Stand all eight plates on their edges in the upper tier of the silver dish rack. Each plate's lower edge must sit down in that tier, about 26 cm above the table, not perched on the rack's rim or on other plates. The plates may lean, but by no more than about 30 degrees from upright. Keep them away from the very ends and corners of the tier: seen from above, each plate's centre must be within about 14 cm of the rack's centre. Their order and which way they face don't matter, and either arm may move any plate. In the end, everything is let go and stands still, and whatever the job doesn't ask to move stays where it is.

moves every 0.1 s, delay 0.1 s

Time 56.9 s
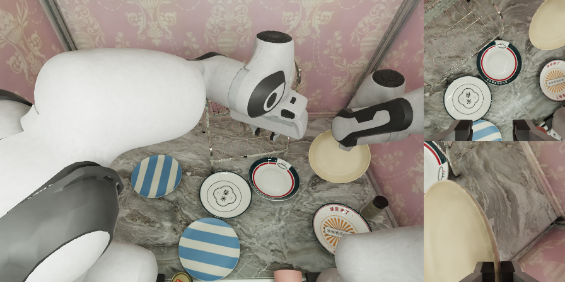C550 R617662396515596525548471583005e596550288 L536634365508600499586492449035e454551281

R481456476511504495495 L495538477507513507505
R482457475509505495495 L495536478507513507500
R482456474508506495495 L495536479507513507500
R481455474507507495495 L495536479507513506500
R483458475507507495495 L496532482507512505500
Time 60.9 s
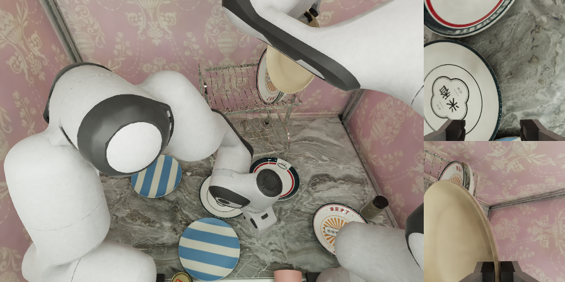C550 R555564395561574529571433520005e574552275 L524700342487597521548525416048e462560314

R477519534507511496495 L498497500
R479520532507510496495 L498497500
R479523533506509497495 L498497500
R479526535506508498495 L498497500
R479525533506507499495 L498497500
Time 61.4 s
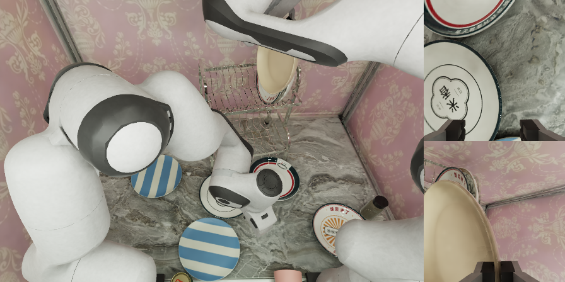C550 R547573404569569523569428510005e580553298 L524700342487597521548525416048e462560314

R480528535506506499495 L498497500
R481527534506505499495 L498497500
R485521529506504498495 L498497500
R490516526506503497495 L498498499
R493511523507503497495 L498498499
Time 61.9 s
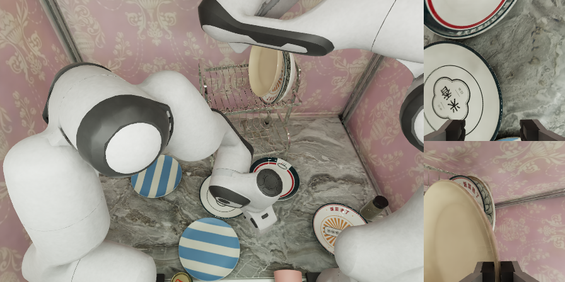C550 R543585415569570519570429507005e584559318 L524700342487597522548525416048e462560313

R495507520507502497495 L497499498
R495504517508502496495 L497500499
R495501515508501496495 L498501499
R494500513508501496495
R493500512508501496495
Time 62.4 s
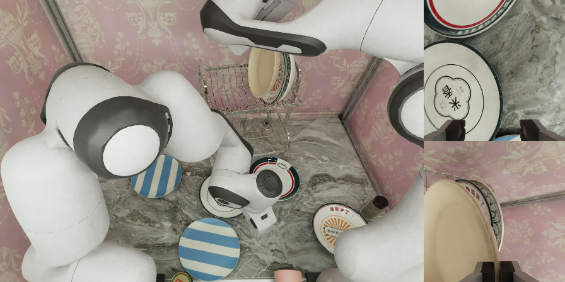C550 R544591421569570517570429507005e584562324 L523699342487597522548526416048e462559312

R493500513508501496495
R493500513508500496495
R493500514508500497495
R493499512508500497495
R493497510509500497495
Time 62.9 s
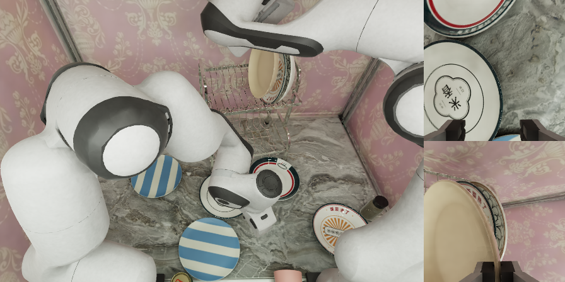C550 R544593423569570517570429507005e584563326 L523699342487597522548526416048e462559312

R492495509509500497495
R492494508509500496495
R492493507509500496495
R492494507509500496495
R493495506507500497495
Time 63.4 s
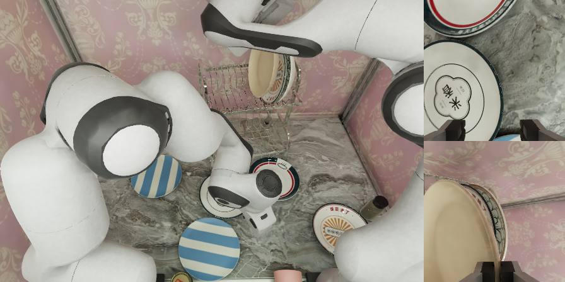C550 R544593424570569518570428505005e584564327 L523699342487597522548526416048e462559313

R495497504505500498495
R499498503
R501499502
R502500502
R502500501
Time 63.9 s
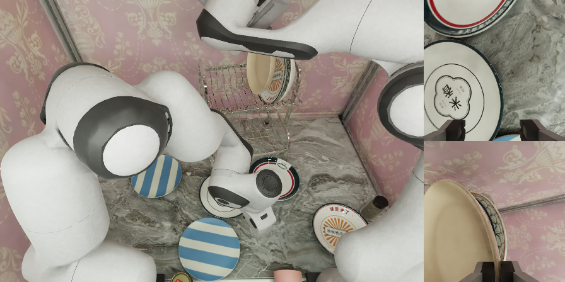C550 R542592425571566522568427501005e582564327 L523699342487597522548526416048e462559313

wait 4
R500504500 L501506501
R500507500500499498495 L502511503
R500513500 L502519505
R501518500500498496495 L503526507
R501521500500498496495 L505530508
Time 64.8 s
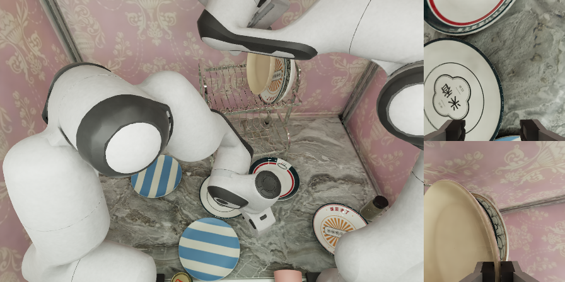C550 R542594426571567522568427502005e583564327 L522702343487597523549526417048e462561315

R502521499501499496495 L506530508
R502516498501500497495 L508524506
R502514497 L507520505
R501512496 L506517505
R500511496 L505515505
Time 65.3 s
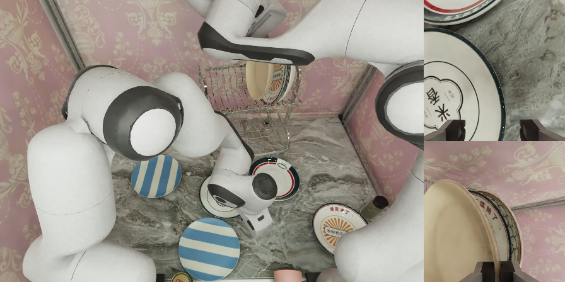C550 R541600427572565523567426502005e583565328 L522709344487597520549524417048e464565323

R499510496 L503514504
R497510496 L503514504
R497508496 L503513504
R496507496 L504512503
R496506496 L504511503
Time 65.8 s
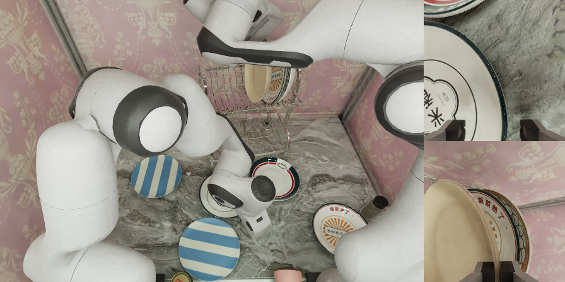C550 R540602426572565523567426502005e583565329 L522712344486597521549525417048e465568325

R498505496 L504509503
R499504497 L505507503
R501504497 L505506503
R501503497 L505505503
R502503497 L504504502
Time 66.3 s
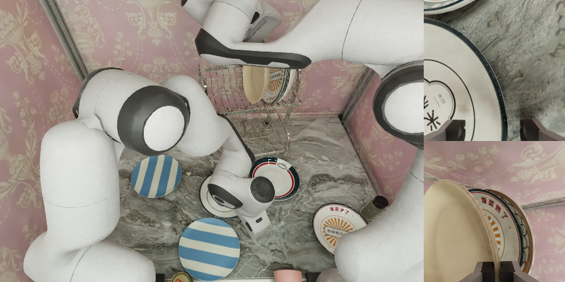C550 R539603426572565523567426502005e582565329 L522714345486597521549525417048e466569327

R501503497 L503503501
R501503497 L501502501
R501503497
R502503497
R502502497
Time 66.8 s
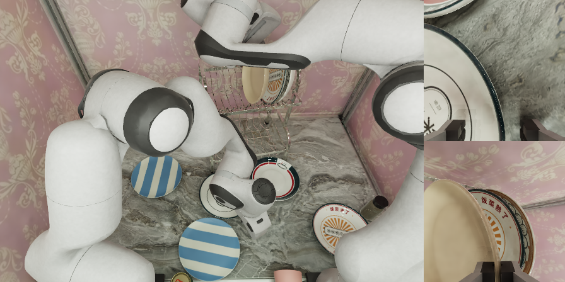C550 R539603426573565524566425501005e582565329 L523715345487597522548525416048e468570327

R502502497
R502501497
R501501497
R501496497
R501490497
R505480498
R509469499500500499495
R512465499
R513463500499499498495
R509470500
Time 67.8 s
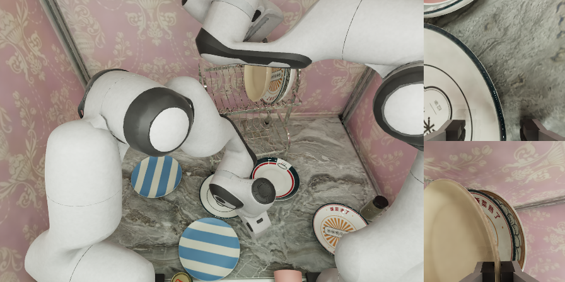C550 R541600426574563524565424500005e582565328 L523715345487597522548525416048e467570327

R506477500
R504483500
R503486501
R503486501
R502487501
